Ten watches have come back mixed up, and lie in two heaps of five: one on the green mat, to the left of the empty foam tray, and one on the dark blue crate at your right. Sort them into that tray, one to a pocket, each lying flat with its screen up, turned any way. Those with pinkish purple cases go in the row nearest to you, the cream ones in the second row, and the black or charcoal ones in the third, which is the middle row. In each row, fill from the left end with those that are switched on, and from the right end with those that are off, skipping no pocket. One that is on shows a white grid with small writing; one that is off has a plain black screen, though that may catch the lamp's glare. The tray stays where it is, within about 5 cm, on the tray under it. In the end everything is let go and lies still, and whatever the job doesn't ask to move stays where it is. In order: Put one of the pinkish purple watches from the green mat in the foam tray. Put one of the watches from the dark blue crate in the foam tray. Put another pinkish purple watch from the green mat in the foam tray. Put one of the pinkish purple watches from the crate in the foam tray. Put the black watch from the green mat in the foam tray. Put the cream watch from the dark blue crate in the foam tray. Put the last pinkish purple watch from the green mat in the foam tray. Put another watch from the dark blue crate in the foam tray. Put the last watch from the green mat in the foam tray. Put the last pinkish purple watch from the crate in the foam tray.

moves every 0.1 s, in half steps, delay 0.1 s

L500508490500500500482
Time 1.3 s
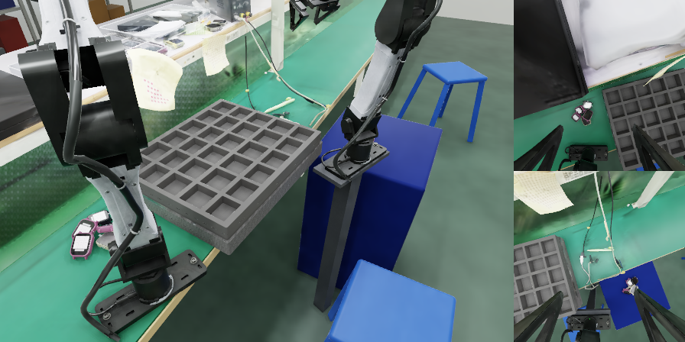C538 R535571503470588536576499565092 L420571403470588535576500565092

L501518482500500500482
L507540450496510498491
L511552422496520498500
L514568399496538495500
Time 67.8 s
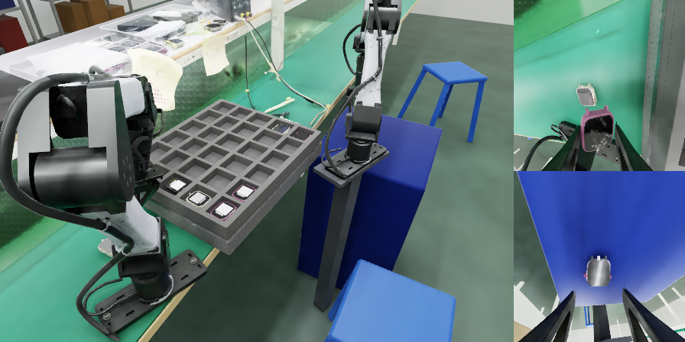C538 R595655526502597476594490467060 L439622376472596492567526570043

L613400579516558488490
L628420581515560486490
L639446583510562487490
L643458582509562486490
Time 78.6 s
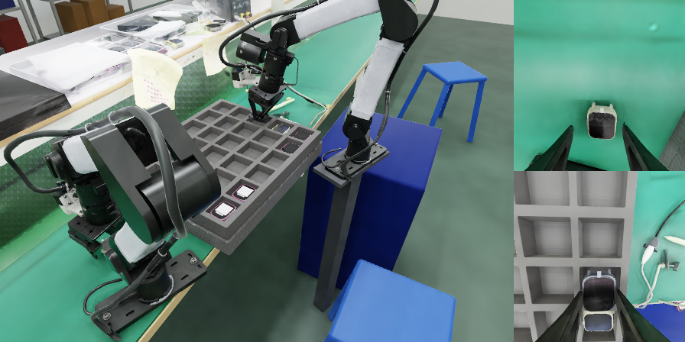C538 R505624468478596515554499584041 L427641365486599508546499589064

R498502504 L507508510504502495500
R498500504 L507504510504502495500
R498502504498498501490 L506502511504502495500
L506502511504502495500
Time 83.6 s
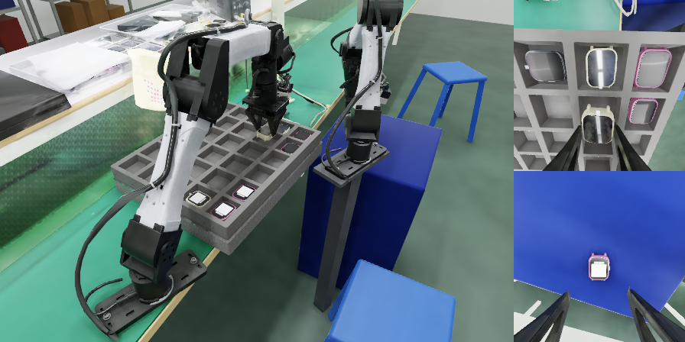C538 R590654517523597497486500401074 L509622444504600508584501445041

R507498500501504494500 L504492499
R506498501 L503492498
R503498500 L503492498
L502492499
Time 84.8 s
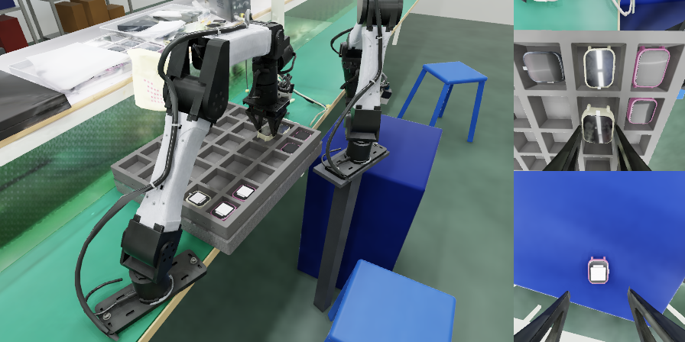C538 R591654516525597496484500401074 L509622444505600508583501444041

L500496500
hold
hold
hold
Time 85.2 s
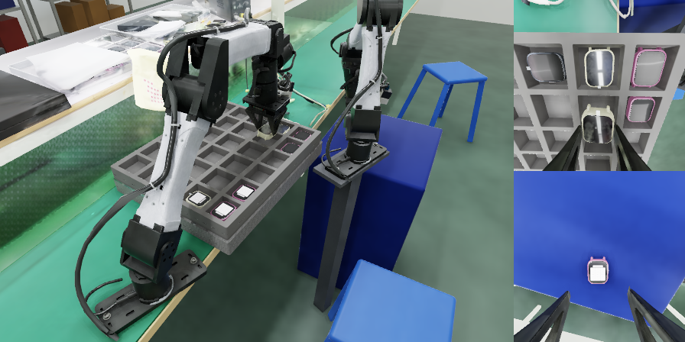C538 R591654516525597496484500401074 L509621444505600508583501444041

hold
R501510502 L501504502
R502520503 L501508502498496501500
R506542501 L502514503
R508562494495502504500 L502520503
R509568486491502504500 L502524503
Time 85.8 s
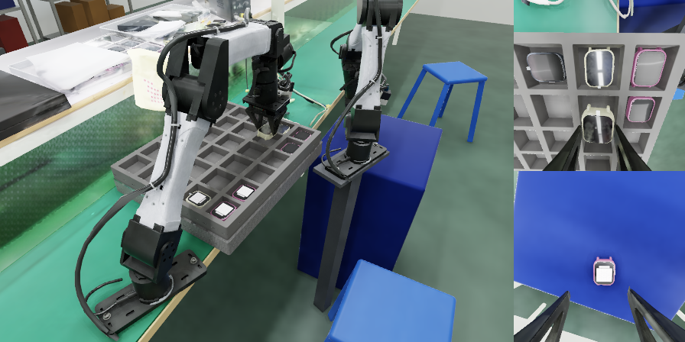C538 R592658519526597501484505401074 L509621444505599509583501444041

R507560482490500503500 L500528500
R504542489492498503500 L500524500
R503534490494498502500 L500518500
R503526490494498502500 L500514500
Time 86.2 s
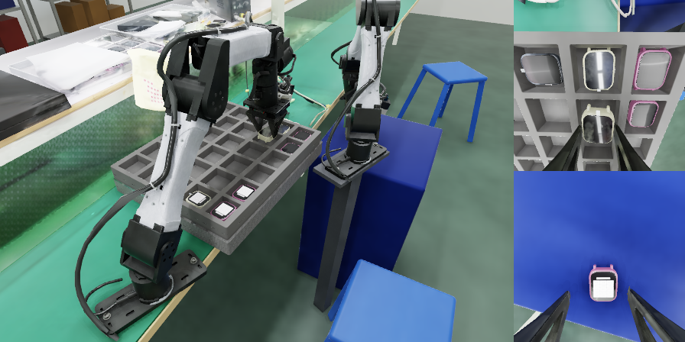C538 R593664518525597499483504402074 L509623444505599509583501444041

R502522489494498502500 L500514500
R502518489494498502500 L500514500
R502514489494498502500 L500512500
R502514489494498502500 L501510502
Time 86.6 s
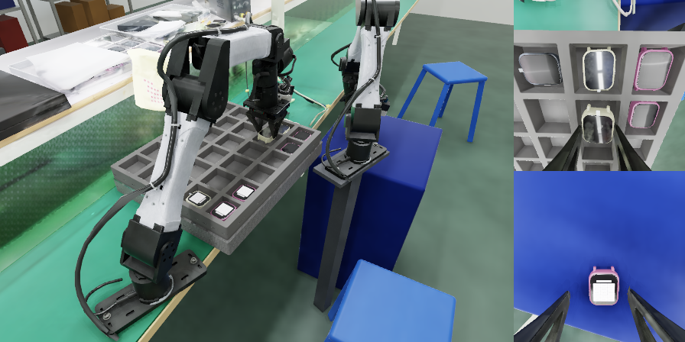C538 R593665518525597499483504401074 L509623444505599509583501445041

R502514489494498502500 L498510501
R503514490494500502500 L498510501
R501510492 L498510501
R499506496 L498510501
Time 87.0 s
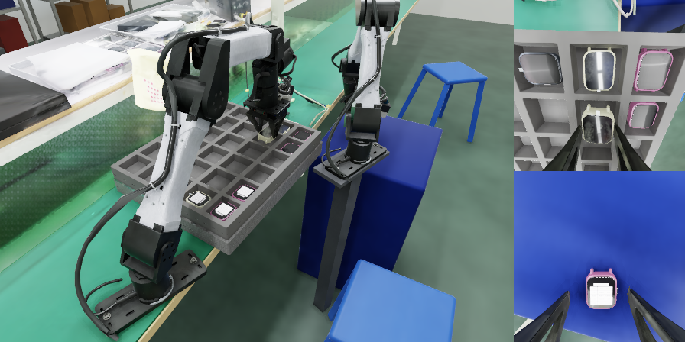C538 R593667517525597497483502401074 L509623444505599509584500445041

L498510501
L498510501
L498510501
L498508501
L498506501
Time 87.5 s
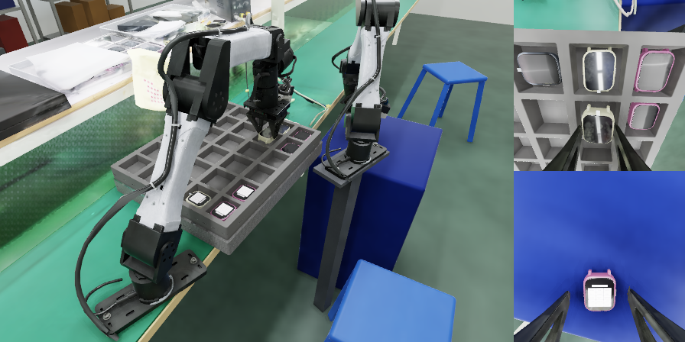C538 R593667517525597497484501401074 L509624444505600508584500445041

hold
hold
hold
R500500503500500500460 L500498500502500499515
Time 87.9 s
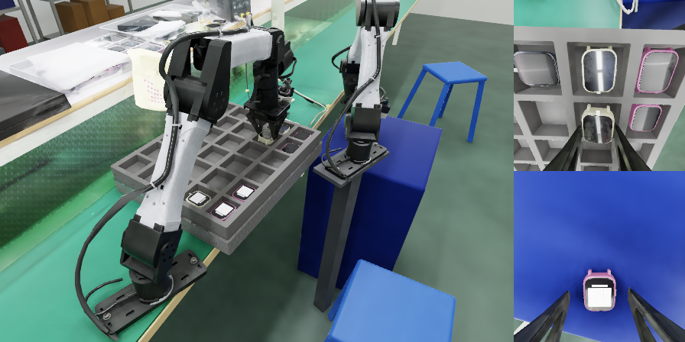C538 R593667517525597497484501401074 L509625444505600508584500445041

R500500503500500500460 L500498500502500499515
R500498503500500500481 L499498498500500500509
R501498504501500502494 L499496498
R501498504501500502494 L499496498
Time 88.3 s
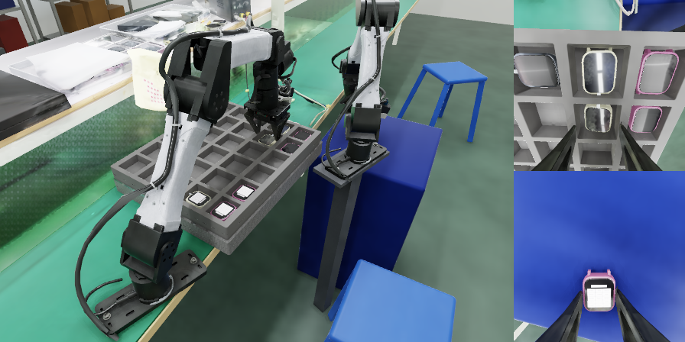C538 R593667516525597497484501401041 L510625444505600508584500445055

R501498504501500502494 L499496498
R501498504500500500504 L493486490
R501498504 L484478482
R501498504 L456458448502494499500
R501498504 L429432421506488495500
R498486504502496499500 L409416401512480493500
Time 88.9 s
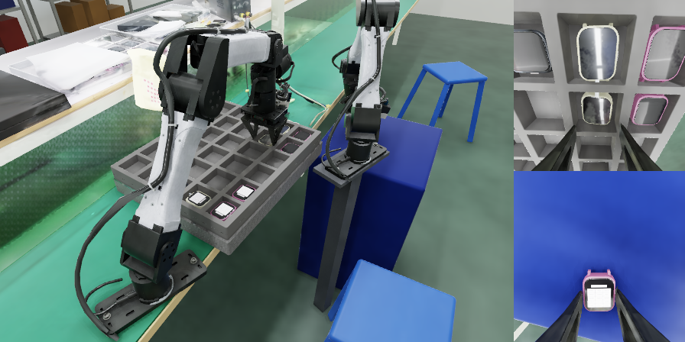C538 R593667517524597497483501401041 L506625438503600504584500446055

R497474502500494500500 L397410398521472491500
R490442500500484500500 L392422391520466493500
R482410503506474501500 L389436388518464494500
R464368505511446502500 L388448389518462497500
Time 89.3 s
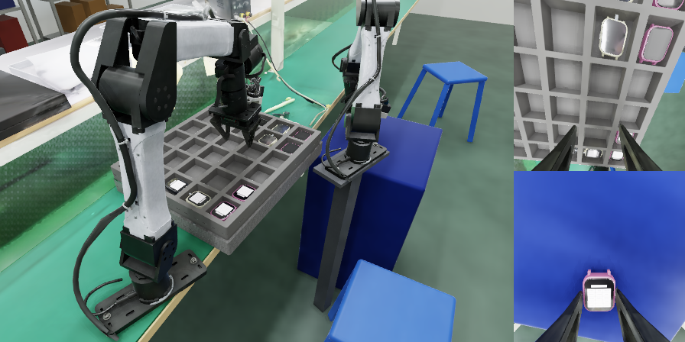C538 R592665513523597492487495401041 L490613418506599511590500457055

R442348497511422504500 L385454386519462498500
R419358479506402505500 L387462388516466501500
R409380464502392506500 L388470389513470500500
R405406452499388506500 L411488417510480500500
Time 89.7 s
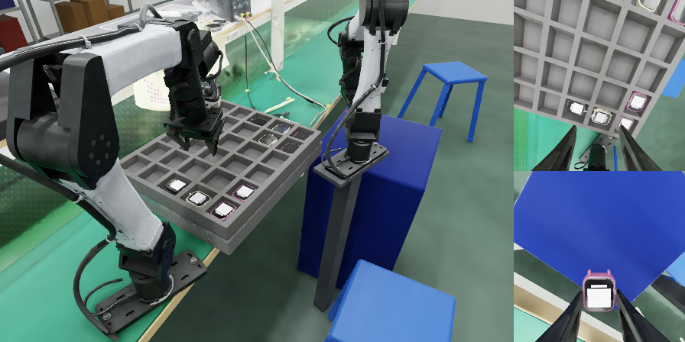C538 R582639511520598504530498405041 L468605396504598521597501478055

R404422443496386505500 L434500437507490502500
R406436436496386505500 L463510465
R408444432498386504500 L479516479
R411452430498386504500 L490510490
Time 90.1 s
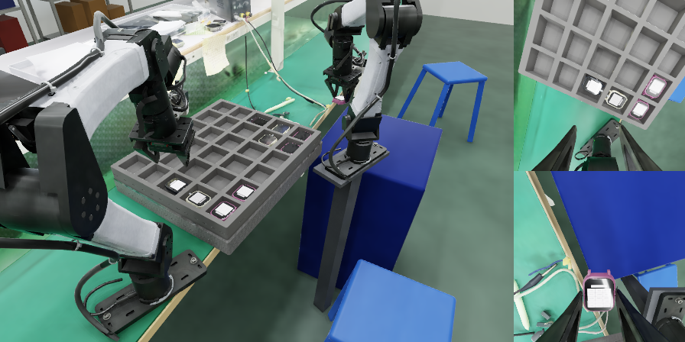C538 R567626502512599512578498437041 L460605388502597524599502484055

R413458426497386502500 L496504495
R417464425497386502500
R417464428500388503500
R419464426502388506500
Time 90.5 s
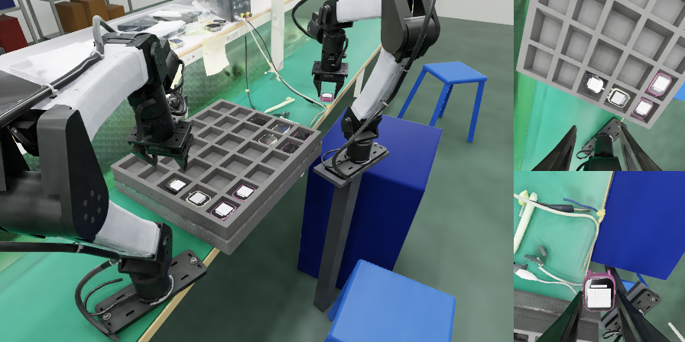C538 R553619490504599513600497492041 L459606387501597523598503483055

R419462426503390508500
R421460427504390509500
R420460425503390510500
R424464420503390510500
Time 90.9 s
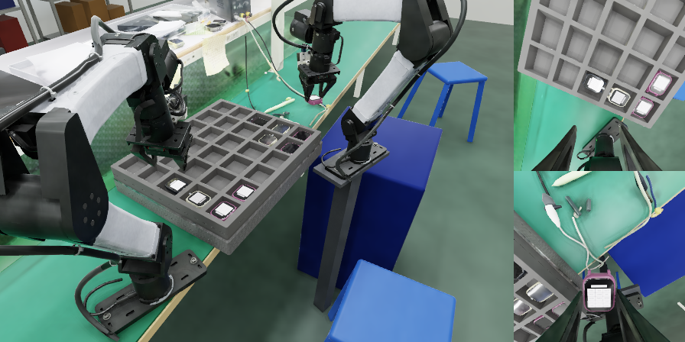C538 R543615479496599511591499542041 L459606387501597524598503482055

R424466414504392512500
R428468409503392513500
R433468405503392513500
R435472399500392513500
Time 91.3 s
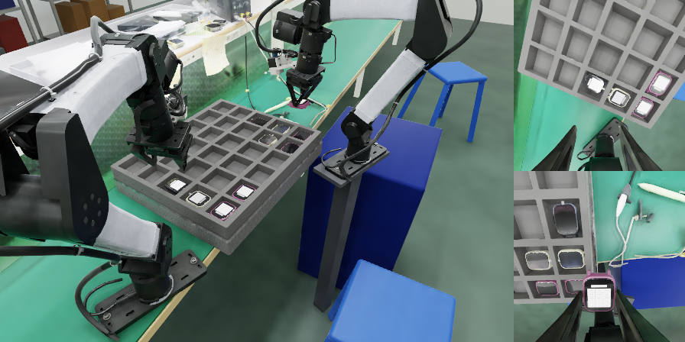C538 R531612465488599506552501585041 L459606387501597524598503482055

R437476395498392511500
R438482386497394510500
R439484381498394511500
R437486372498394514500
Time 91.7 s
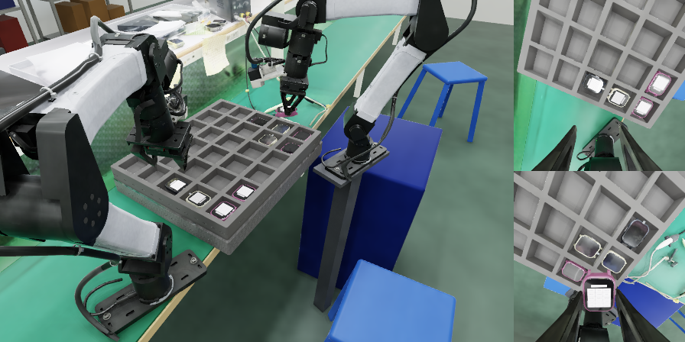C538 R521609448485599497496502600041 L459606387502597524598503482055

R438488363497394515500
R442498351495394514500
R444506341495396514500
R456524353494414512500
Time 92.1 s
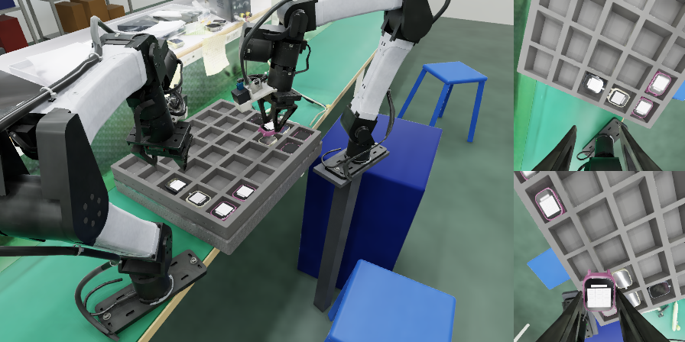C538 R509610423485598487437501578041 L459606387502597524598503482055

R466538370493432510500
R485542418494460505500
R499542456494478502500
R508532481496490501500
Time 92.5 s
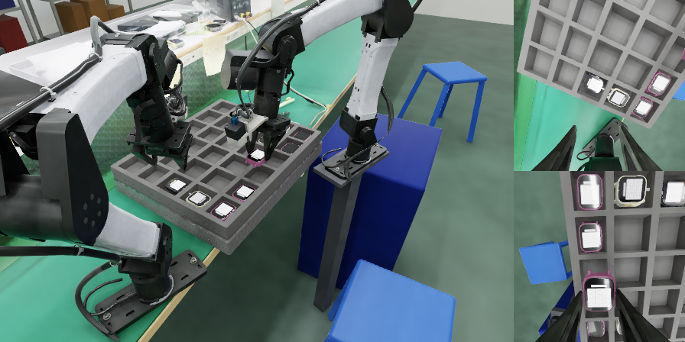C538 R502617408484597480419498558041 L459606387502597524598503482055

R519530488498494497500
R517520489498494497500
R516514488498494497500
R516512488498496497500
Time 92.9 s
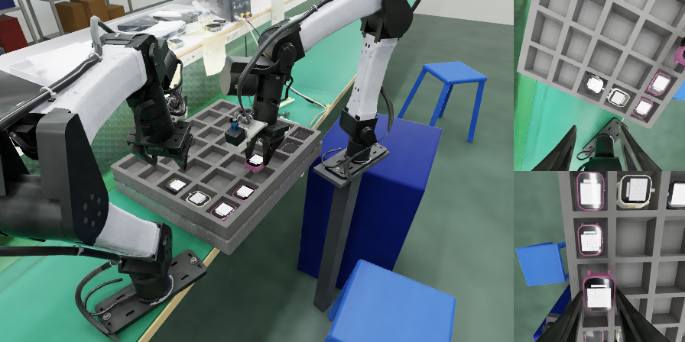C538 R503619408484597480418498557041 L459606387502597524598503482055

R514512489
R514512489
R514512489
R513508490
R508504494
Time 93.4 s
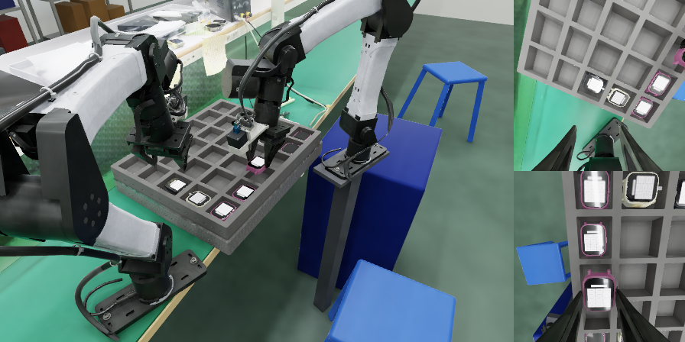C538 R504621407486597480417500556041 L459606387502597524598503482055

R502500496
hold
hold
hold
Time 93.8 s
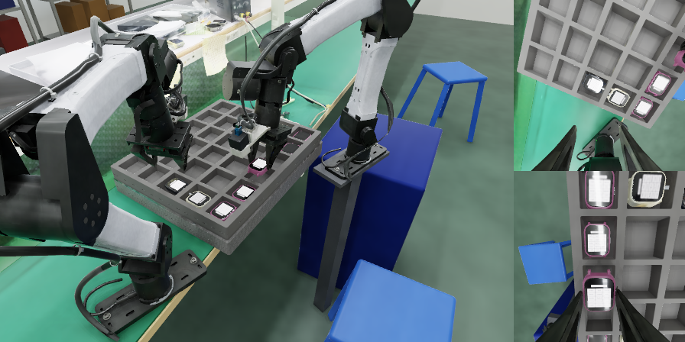C538 R505621406486597479417500556041 L459606387502597524598503482055

R500502500
R501506502
R501512502
R502514503
R501514502
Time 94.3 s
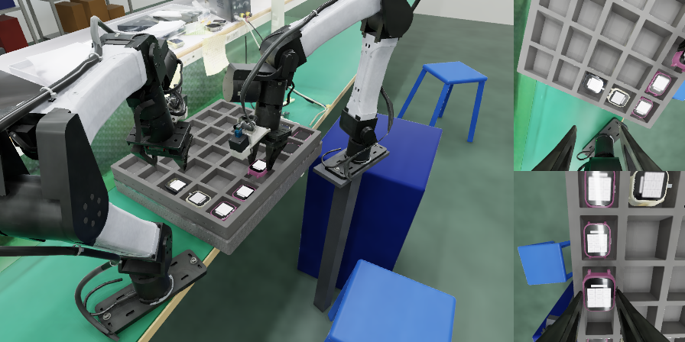C538 R505622406486597479417500556041 L459606387502597524598503482055

R501514502
R501510502
R501506502
R501504502
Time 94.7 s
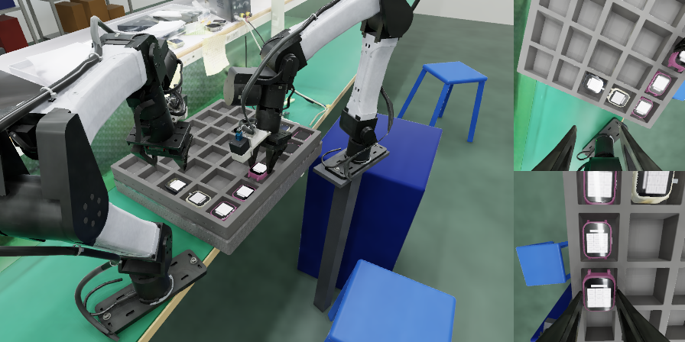C538 R505624406486597479417500556041 L459606387502597524598503482055

hold
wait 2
R500502500500500500514
R500502500500500500514
R500502500502500499509
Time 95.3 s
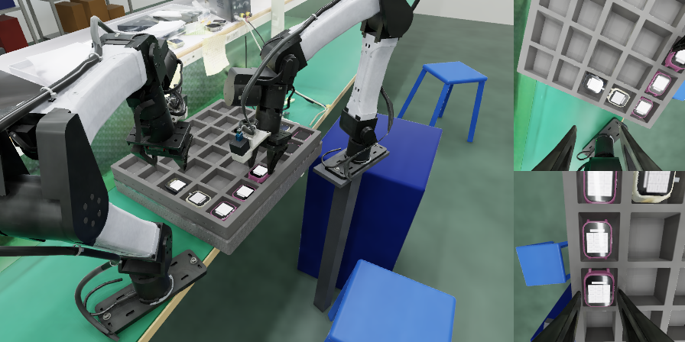C538 R505624406486597479417500556049 L459606387502597524598503482055

hold
hold
hold
R500480503
R501458504
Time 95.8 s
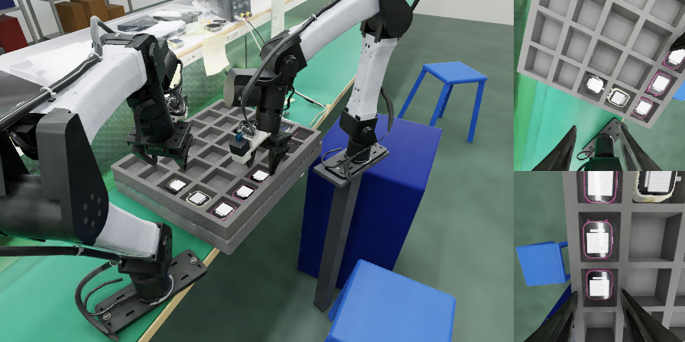C538 R505625406486597479417500556054 L459606387502597524598503482055

R498422504
R487388503496500511500
R482404499495500514500
R482430499494500515500
